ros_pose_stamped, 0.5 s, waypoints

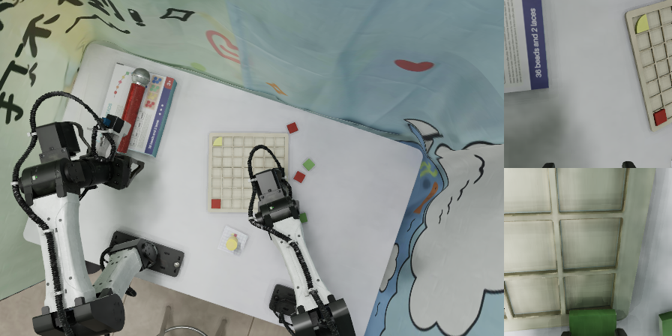R 217 -79 26, -3 -12 -99, 33 -94 10, 24. L 229 292 172, 31 -33 -89, 0 -94 35, 39. Camera 272 18 1034, 4 1 -100, 31 -95 0
right_pose: {position: {x: 0.2173, y: -0.0792, z: 0.0258}, orientation: {x: 0.984, y: 0.164, z: -0.027, w: 0.057}}
right_gripper: {position: 0.0238}
left_pose: {position: {x: 0.2294, y: 0.2923, z: 0.1722}, orientation: {x: 0.973, y: 0.026, z: 0.153, w: 0.173}}
left_gripper: {position: 0.0390}

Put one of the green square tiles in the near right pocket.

right_pose: {position: {x: 0.2358, y: -0.0742, z: 0.0349}, orientation: {x: 0.985, y: 0.161, z: 0.018, w: 0.059}}
right_gripper: {position: 0.0180}
left_pose: {position: {x: 0.2296, y: 0.2916, z: 0.1725}, orientation: {x: 0.972, y: 0.026, z: 0.151, w: 0.176}}
left_gripper: {position: 0.0393}
